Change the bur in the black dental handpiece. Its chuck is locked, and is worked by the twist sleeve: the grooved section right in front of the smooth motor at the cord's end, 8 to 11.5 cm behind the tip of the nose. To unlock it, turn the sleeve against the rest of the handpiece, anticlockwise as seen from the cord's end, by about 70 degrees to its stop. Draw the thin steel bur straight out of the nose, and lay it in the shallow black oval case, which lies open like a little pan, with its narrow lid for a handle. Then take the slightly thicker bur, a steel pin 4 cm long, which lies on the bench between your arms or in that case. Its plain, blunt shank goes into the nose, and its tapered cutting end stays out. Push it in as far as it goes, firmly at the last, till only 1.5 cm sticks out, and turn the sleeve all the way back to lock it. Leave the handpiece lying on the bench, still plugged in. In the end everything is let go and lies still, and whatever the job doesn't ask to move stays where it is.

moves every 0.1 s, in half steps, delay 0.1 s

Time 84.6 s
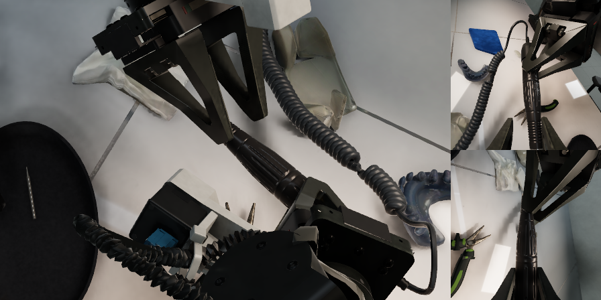C568 R517664308500553585541423549022 L508663320547544424431465437030

R523482506552512453490
R525478505553512454490
R527474504542514469490
R527470500531514482490
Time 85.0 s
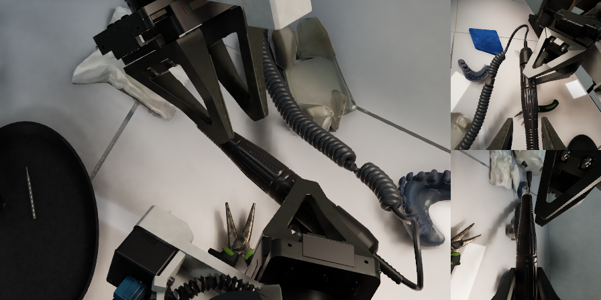C568 R517666309507537593522409535022 L508663320547544424431465437030

R526466498524514494490
R524478494518514495490
R526490489513514495490
R527498486508512494490
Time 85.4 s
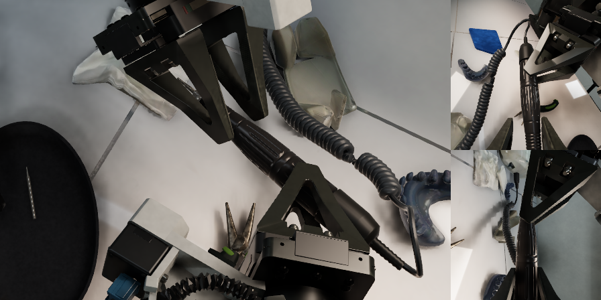C568 R517662310508529595522406527022 L508663320547544424431465437030

R523502488506512495490
R519502493504510495490
R512500498504508498490
R508500498
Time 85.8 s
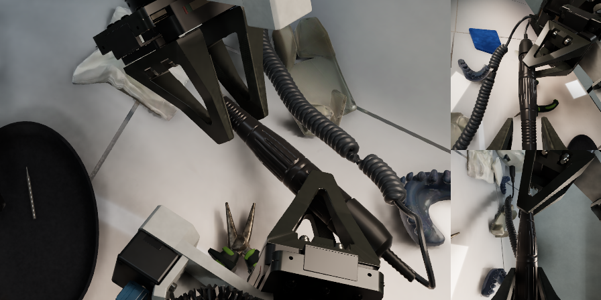C568 R519662309513526596521405524022 L508663320547544424431465437030

R504500500
hold
hold
hold
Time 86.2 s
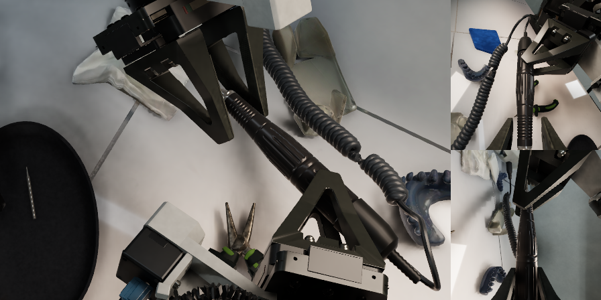C568 R520662309514526596521405523022 L508663320547544424431465437030

hold
hold
hold
hold
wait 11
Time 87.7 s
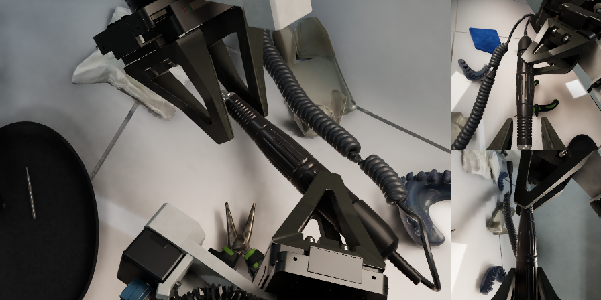C568 R520662309514526595520405523022 L508663320547544424431465437030

hold
L500500500500500500470
L500500500500500500470
L499498498498500501486
L497498499498500501486
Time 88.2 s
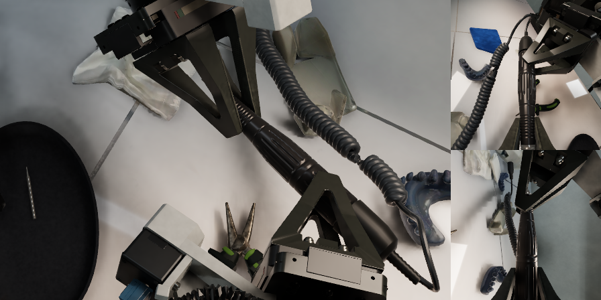C568 R520662309514526595521405523022 L508663320547544424431465437015

L499498498498500501486
R500500500499506498490
R502500499495514496490
R503500501495522494490
R505498502494528492490 L499496498
R508498503491524496490 L499494498
R508498503489518501490 L499494498
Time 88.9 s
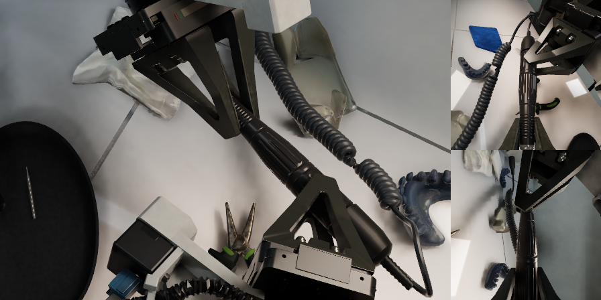C568 R519663309521530593523406525022 L508664320547545424431465437015

R510498502489512506490 L501494497
R509496500487508509490 L501492497
R506496499487506509490 L503492496
R506496499487504509490 L504492498
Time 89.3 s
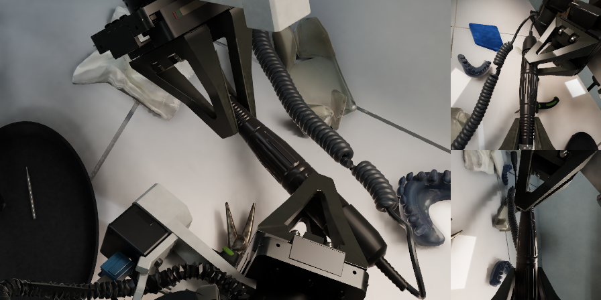C568 R519663308523535591527408529022 L507664320546545424432462437015

R507498501490504507490 L504494500501500493490
R510498502492504506490 L505496502503500492490
R510498502493504504490 L505496502503500492490
R508498503495504503490 L505496502503500492490
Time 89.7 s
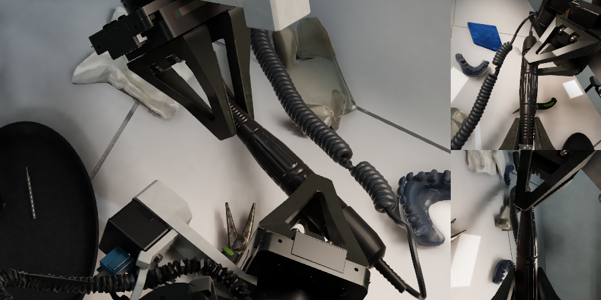C568 R519662308522537590529409531022 L507664320546545423433461437015

R508500503495504503490 L505496502503500492490
R508500503 L505498502503500492490
R508500503 L504498500503500494490
R505500502
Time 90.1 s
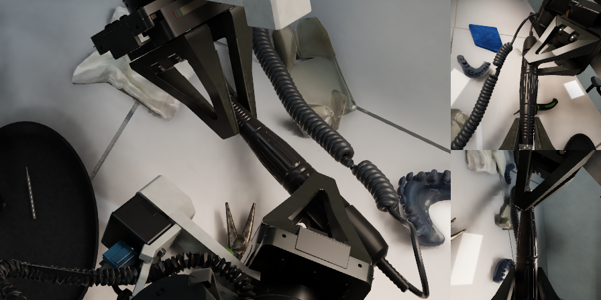C568 R519662308523540589530410532022 L508664320547544424432463437015

hold
L500496500
L500494500
L500496500
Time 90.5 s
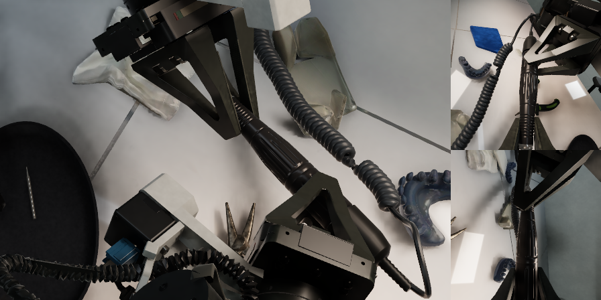C568 R519662308523540589531411533022 L508664320548544424432464436015

L500496500
L499496498
L499496498
L499496498
L497496499
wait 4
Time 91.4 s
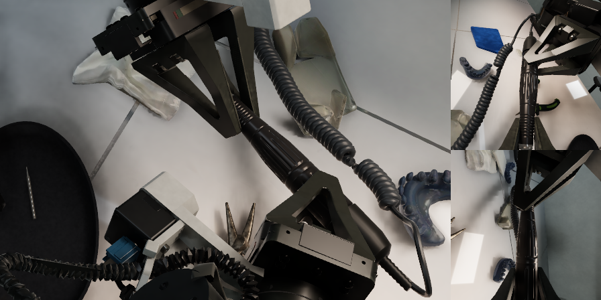C568 R519662309523540589531411532022 L508664320548544424432465436015

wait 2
L499500498500502500523
L499500498500502500522
L499500498498500501518
R493500499 L496510502496498509500
R492498497 L495516503495498512500
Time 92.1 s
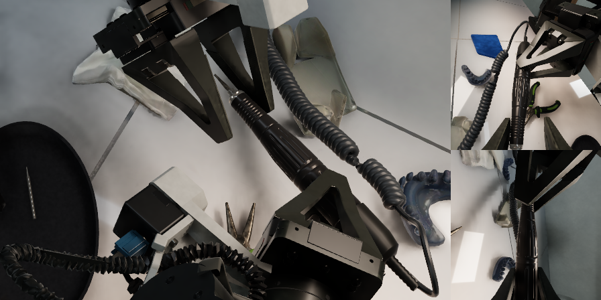C568 R521662309524540588532411532022 L508661320549543424429470437036

R492498497 L495516503495498512500
R492498497 L482502523495498512500
R495498498 L469490545497498511500
R497506499491496509490 L461476556509502509500
R498512501481496519490 L454472560520508508500
